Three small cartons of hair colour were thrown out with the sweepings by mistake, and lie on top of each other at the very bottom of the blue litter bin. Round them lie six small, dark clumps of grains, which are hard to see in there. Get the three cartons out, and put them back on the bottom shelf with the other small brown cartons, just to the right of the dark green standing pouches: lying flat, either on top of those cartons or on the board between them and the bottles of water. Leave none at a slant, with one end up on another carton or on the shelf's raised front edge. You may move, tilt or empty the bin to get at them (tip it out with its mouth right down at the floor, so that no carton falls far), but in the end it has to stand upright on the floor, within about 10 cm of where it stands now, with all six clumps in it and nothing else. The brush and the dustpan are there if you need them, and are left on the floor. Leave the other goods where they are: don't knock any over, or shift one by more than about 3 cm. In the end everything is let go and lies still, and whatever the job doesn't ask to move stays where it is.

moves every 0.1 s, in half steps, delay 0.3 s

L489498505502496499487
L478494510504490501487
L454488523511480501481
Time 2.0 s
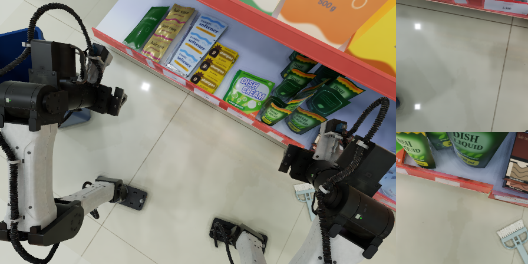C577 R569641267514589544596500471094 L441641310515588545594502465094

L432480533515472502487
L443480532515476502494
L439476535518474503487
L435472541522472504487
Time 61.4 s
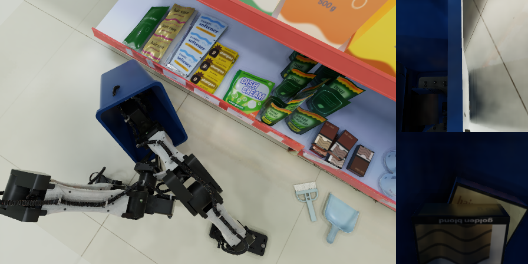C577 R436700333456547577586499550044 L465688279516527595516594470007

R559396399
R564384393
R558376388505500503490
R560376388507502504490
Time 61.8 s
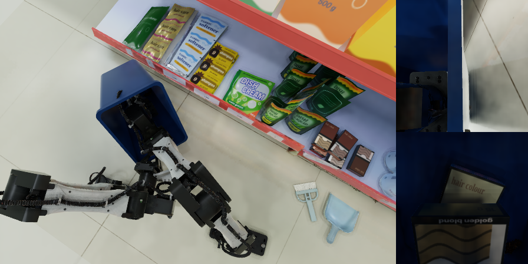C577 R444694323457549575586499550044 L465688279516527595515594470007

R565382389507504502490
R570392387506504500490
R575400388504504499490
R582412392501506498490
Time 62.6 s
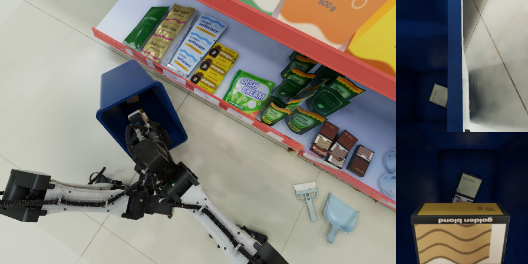C577 R461659291453545576585501553044 L465688279516527595515594470007

R612512484492520492490
R611510490492518494490
R609506490493518496490
R581502486495510497490
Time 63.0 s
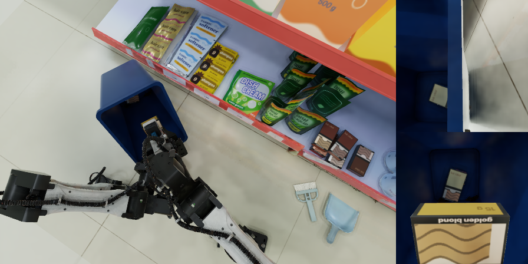C577 R474655286459548577588501547044 L465688279516527595515594470007

R576504483496508499490
R580508482496508499490
R595508482493512498490
R573502480497508497490
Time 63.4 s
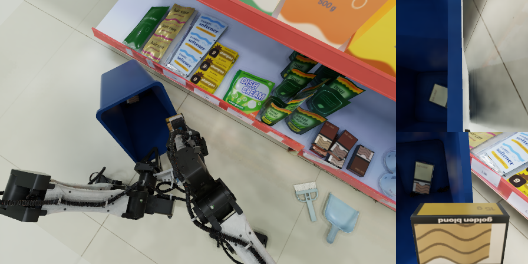C577 R488654288467551580593502537044 L465688279516527595515594470007

R569502479497506497490
R575504477495506497490
R591504477495510495490
R568502475496506495490
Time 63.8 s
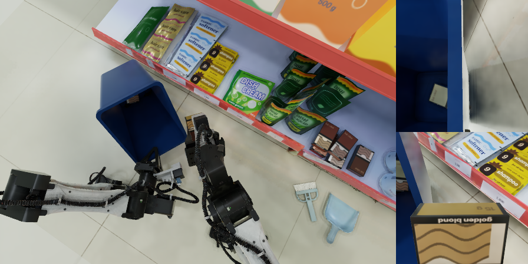C577 R501655288473554580596505528045 L465688279516527595516594470007

R563502472496506495490
R567502473495506497490
R588498474495512497490
R565492474499506496490
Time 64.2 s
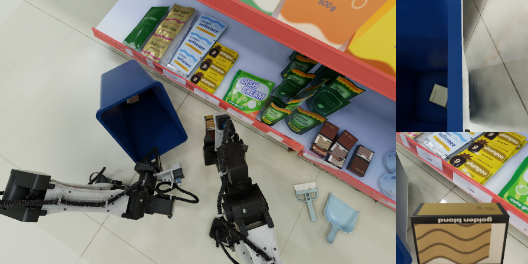C577 R513656287480558579598506520045 L465688279516527595516594470007

R557488472501504496490
R560484471501504496490
R579480472499510496490
R560476475503506495490
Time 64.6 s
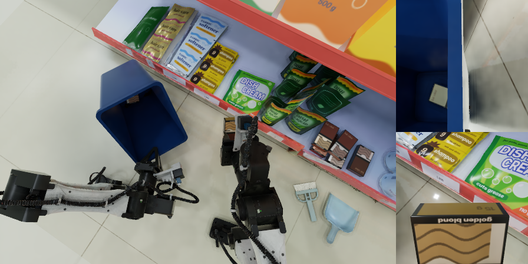C577 R527658286488563577599507510045 L465688279516527595516594470007

R553476475503504495490
R557482472501506496490
R575482471499510496490
R554482477501506496490
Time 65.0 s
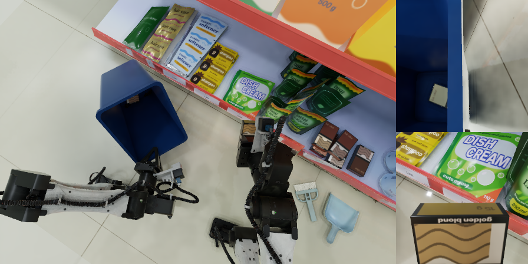C577 R539658284495566575600508500045 L465688279516527595516594470007

R550486478498504494490
R554494477495504495490
R572496474495510495490
R554494479496506495490
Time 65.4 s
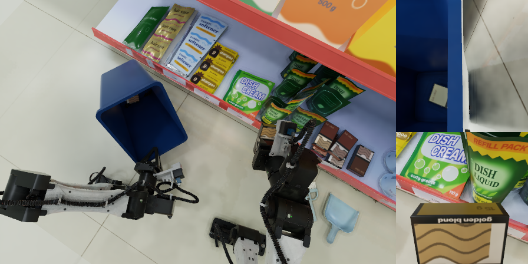C577 R551657281503567574599508489045 L465688279516527595516594470007

R550494478496504495490
R554494477496504495490
R572494474495510495490
R550494478496504495490
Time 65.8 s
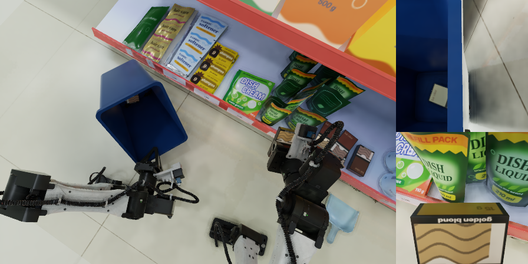C577 R563658278509571570598508479045 L465688279516527595516594470007

R548494478496502495490
R553494475495504495490
R569496471495508495490
R550496478495504495490
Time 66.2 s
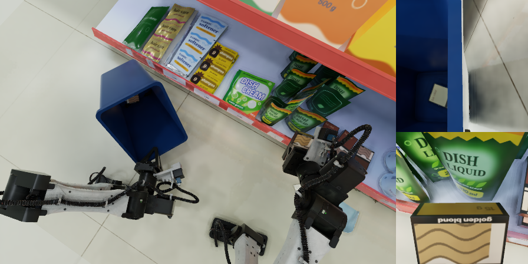C577 R575659275515574566595507470045 L465688279516527595516594470007

R547498475495504495490
R551496474495504495490
R570496466495508495490
R551496474495504495490
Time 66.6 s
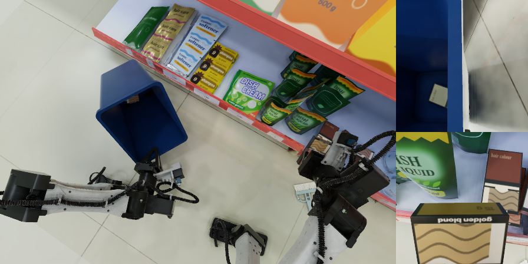C577 R587661271520577561592506462045 L465688279516527595516594470007

R547496475495502495490
R550496472495502495490
R567496463495508495490
R550498470495504495490
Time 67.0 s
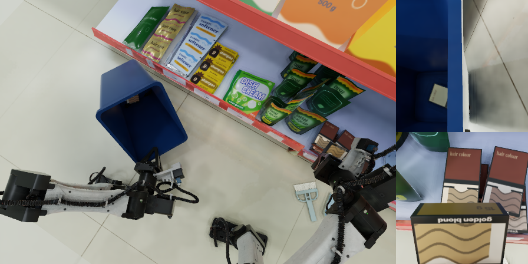C577 R598662267525579556589505454045 L465688279516527595516594470007

R548502478491502498490
R553504481487500499490
R565508480486502502490
R566522484479502506490
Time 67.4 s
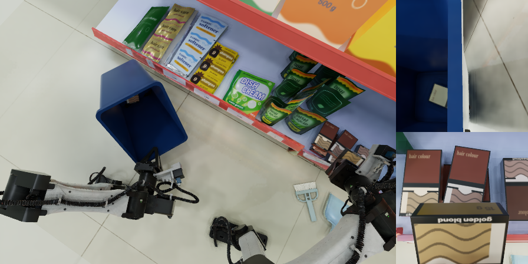C577 R609663262529580552585503448045 L465688279516527595516594470007

R562532491472500510490
R549532497472498510490
R546540500467496515490
R537540500466496518490
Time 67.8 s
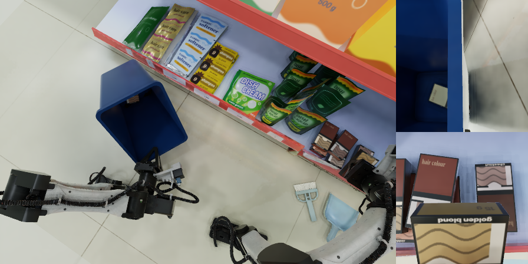C577 R622665263527585546583503445045 L465688279516527595516594470007

R535538501466494518490
R516540498467494517490
R498534499469492517490
R488528501473492516490
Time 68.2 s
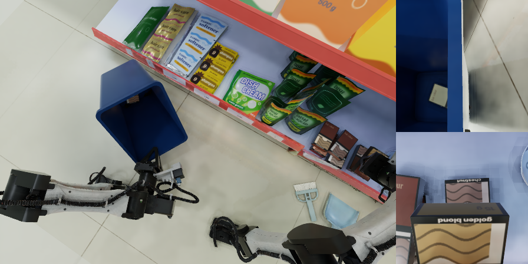C577 R635671265522591534582502443045 L465688279516527595516594470007

R486522502477492513490
R485520498478494512490
R483516492480494512490
R484514494482496511490
